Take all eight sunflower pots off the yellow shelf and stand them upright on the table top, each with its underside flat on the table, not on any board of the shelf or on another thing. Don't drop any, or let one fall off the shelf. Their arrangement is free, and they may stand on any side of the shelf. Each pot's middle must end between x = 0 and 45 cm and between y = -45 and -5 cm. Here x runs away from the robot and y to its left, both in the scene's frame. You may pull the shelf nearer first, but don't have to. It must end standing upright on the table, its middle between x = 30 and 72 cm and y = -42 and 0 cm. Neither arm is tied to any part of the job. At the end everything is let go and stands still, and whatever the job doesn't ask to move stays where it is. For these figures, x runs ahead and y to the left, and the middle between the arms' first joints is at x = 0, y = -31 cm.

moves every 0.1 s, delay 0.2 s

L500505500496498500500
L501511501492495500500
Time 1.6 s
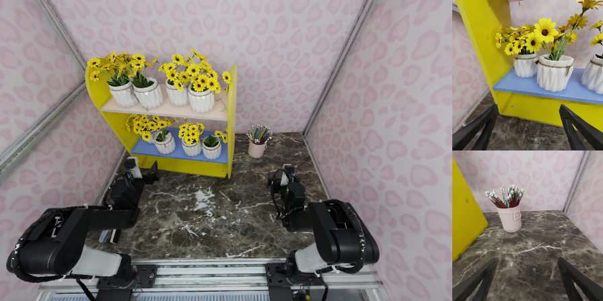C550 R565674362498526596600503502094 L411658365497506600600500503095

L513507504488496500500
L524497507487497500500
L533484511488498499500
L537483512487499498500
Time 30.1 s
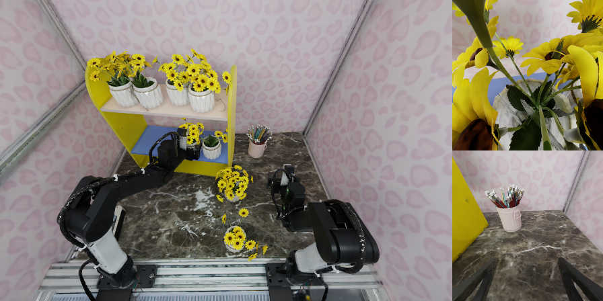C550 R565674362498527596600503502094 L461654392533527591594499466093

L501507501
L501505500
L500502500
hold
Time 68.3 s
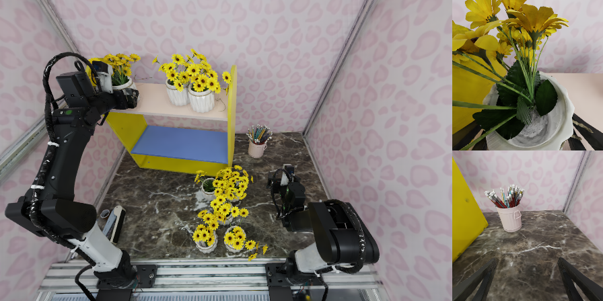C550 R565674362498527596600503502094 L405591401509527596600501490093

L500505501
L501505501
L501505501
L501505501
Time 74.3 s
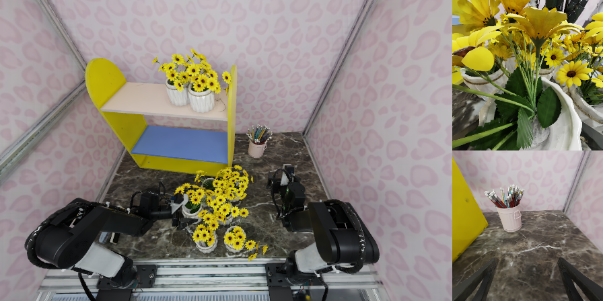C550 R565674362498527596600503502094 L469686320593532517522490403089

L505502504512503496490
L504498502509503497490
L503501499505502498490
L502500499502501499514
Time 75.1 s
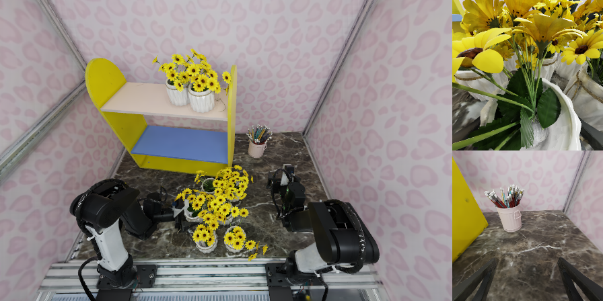C550 R565674362498527596600503502094 L470692320595527518519498402093

L502499501
L501499501
L501500502
L501500502
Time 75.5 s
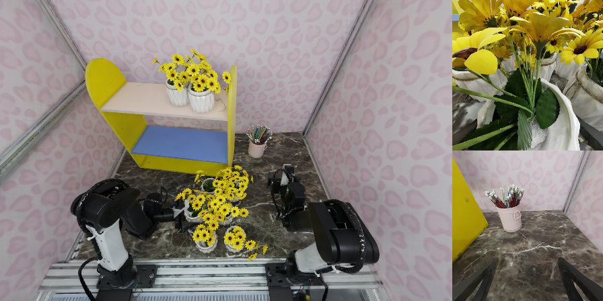C550 R565674362498527596600503502094 L470692320595527517518498402093

L501499502
L500500502
L500500502
L500500502
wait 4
L492498498497500500500
L485497495495500500500
L479493490494501499500
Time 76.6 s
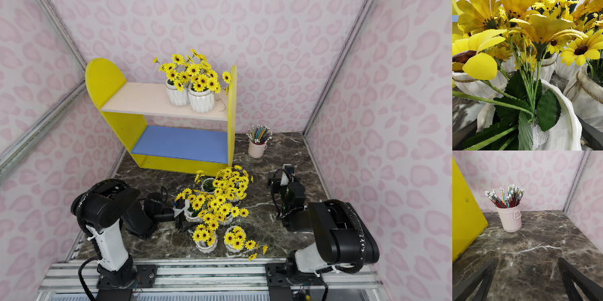C550 R565674362498527596600503502094 L470692320595527517518498402093

L475491485494502498500
L472489482493502499500
L470487481493502499500
L472480480494501499500
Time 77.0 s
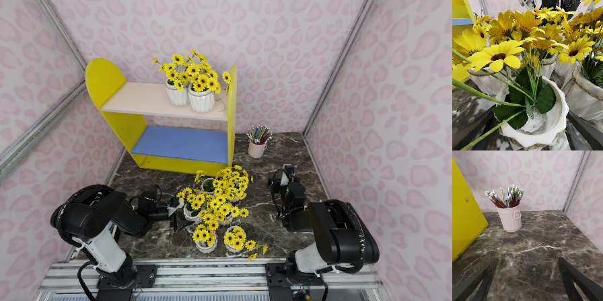C550 R565674362498527596600503502094 L464689321594528518520496402093

L476476479493501499500
L482461482495499500500
L484448487496497500500
L486433496497492499500
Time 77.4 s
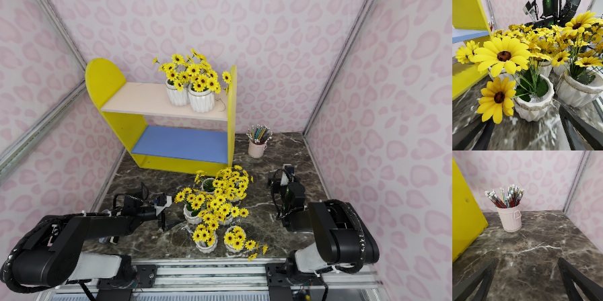C550 R565674362498527596600503502094 L454680320593529523524499403093

L486427506495487498500
L485428518491482497500
L482431531489477497500
L479435543488473496500
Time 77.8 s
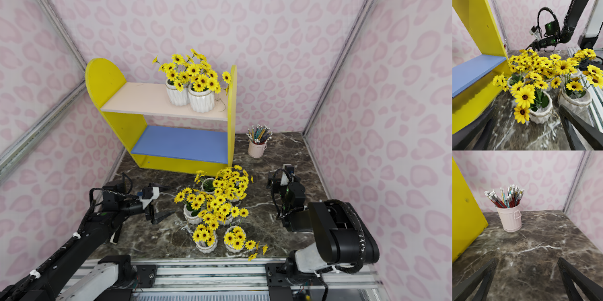C550 R565674362498527596600503502094 L450655322591526533531511406093

L477437550489470495500
L476437554491469494500
L475437557492468494500
L477436558494468494500
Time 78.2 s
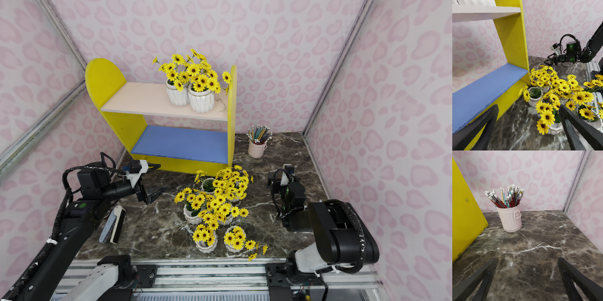C550 R565674362498527596600503502094 L445631334581525552552508415093

L477435559496469494500
L482437561497471495500
L485439564498473495500
L496452563498479495500
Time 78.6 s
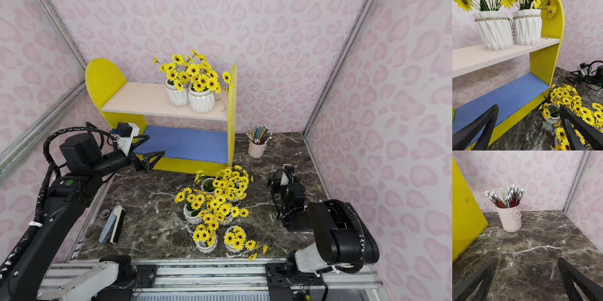C550 R565674362498527596600503502094 L442611350568523570571504430093

L503463561498483495500
L506483547497488496500
L505494535497492497500
L500499518497494497500
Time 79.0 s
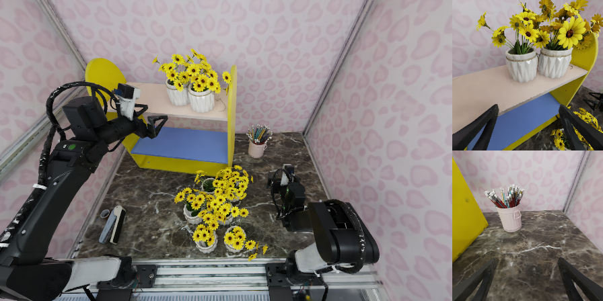C550 R565674362498527596600503502094 L444591372554520582583503444093

L497496509499495498500
L496494504500496498500
L497493503501497498500
L498494503501497498500
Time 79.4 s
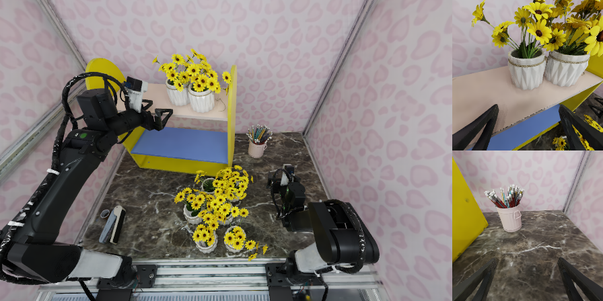C550 R565674362498527596600503502094 L445592377551523583585500447093

L498494503501498498500
L498494503501498498500
L499495503
L499498503
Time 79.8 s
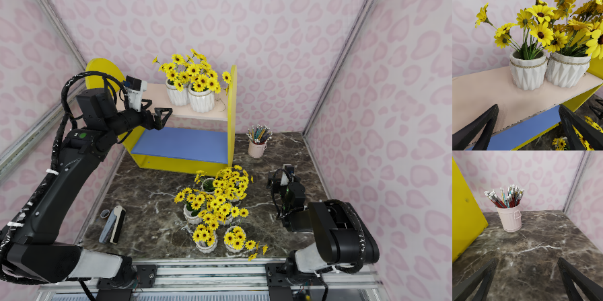C550 R565674362498527596600503502094 L445591377550522584586500449093

L500500502
hold
hold
hold
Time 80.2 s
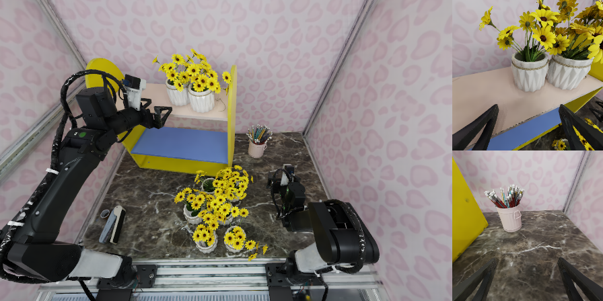C550 R565674362498527596600503502094 L445591378549522584586499450093

hold
hold
hold
hold
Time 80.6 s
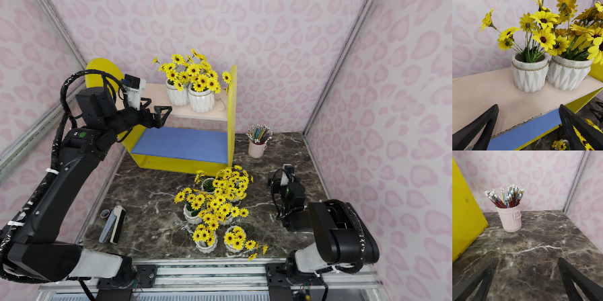C550 R565674362498527596600503502094 L445590378549521584586499450093

hold
L502503507
L505504514499498501500
L514505529
L522504540499499501500
L524503546
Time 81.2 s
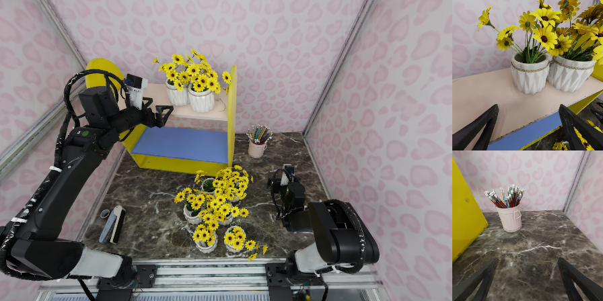C550 R565674362498527596600503502094 L446591381549522584587499450093

L522504546498499500500
L518503539
L515503532
L510503521498499500500
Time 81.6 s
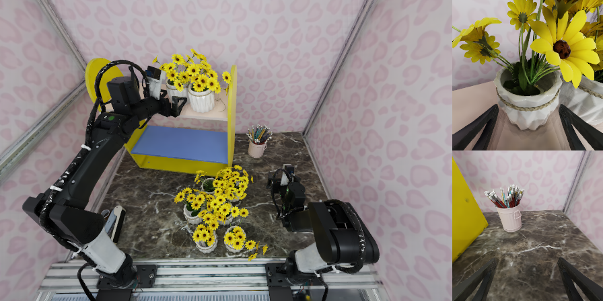C550 R565674362498527596600503502094 L456592396550521584586500449093

L507504515
L503503504
L501499498498500500500
L501500495
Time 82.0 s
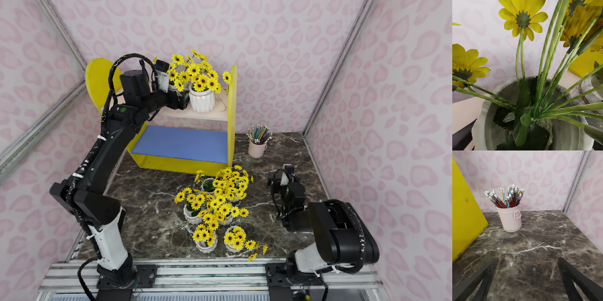C550 R565674362498527596600503502094 L459591404549520585586500450093

L501501496
L501501496
L501501496
L501500496
L501500496
L501500496
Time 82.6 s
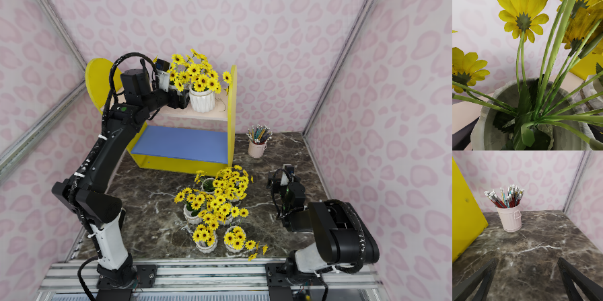C550 R565674362498527596600503502094 L459591404549520585587500450093

L501499497
L500499498
L500498498
L500497498
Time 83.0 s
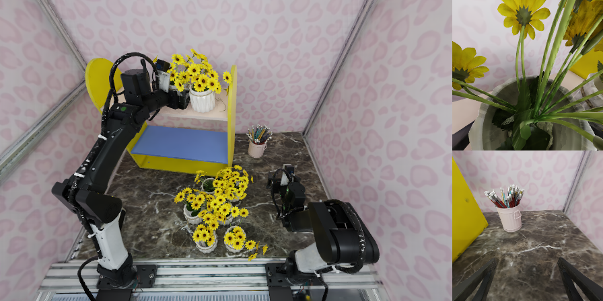C550 R565674362498527596600503502094 L459591403549522585587499450093

L500497498
L500497498
L500497498
L500497499
L500497499
L500498499
L500498499501500500460
L500498499501500500460
L500498499501500500460
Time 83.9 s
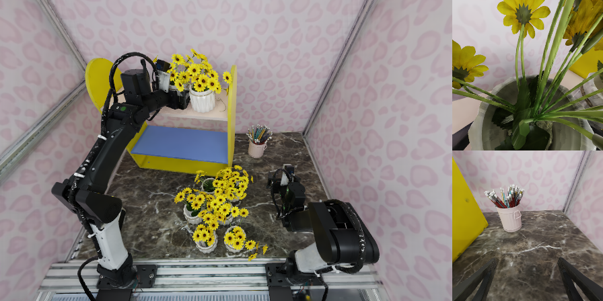C550 R565674362498527596600503502094 L459592403549522584587499450091

L500498499501500500460
L500498499501500500460
L500498499
hold
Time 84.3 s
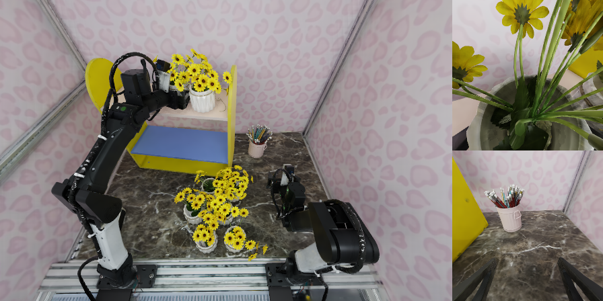C550 R565674362498527596600503502094 L460592403549522584587499450088

L500498499
hold
hold
hold
L499498501
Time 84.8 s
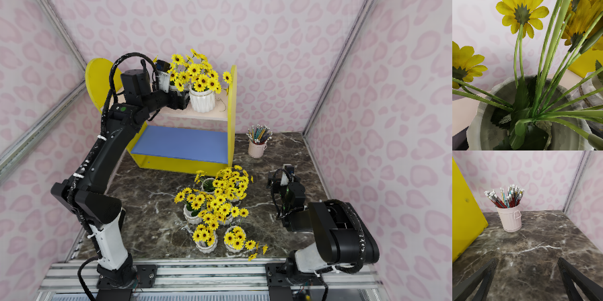C550 R565674362498527596600503502094 L460592403549522584587499450088

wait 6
L497472490505500499490
L495445478510501497490
L491434469512501497490
L489432464513502497490
L479452449508502498490
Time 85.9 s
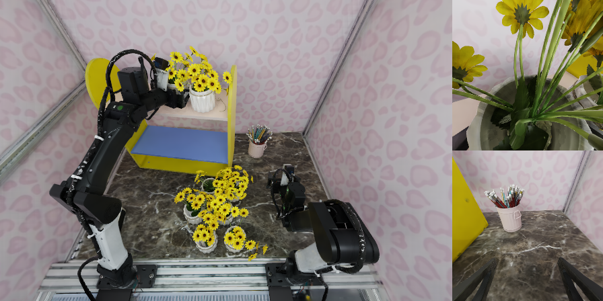C550 R565674362498527596600503502094 L459587401549520585587500450088

L472469437504502499490
L464482427501502500490
L460483425503501501490
L467488432505503501490
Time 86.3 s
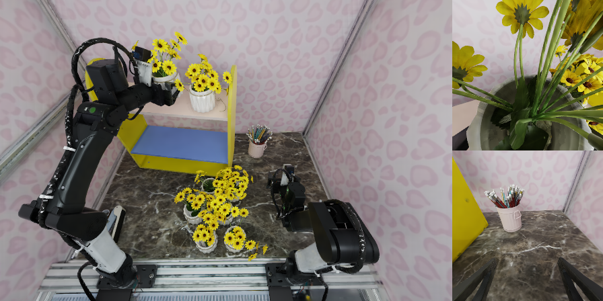C550 R565674362498527596600503502094 L454575385551515585585500448088

L474497440505505501490
L485521457504508502490
L493540470503510503490
L503561486503512503490
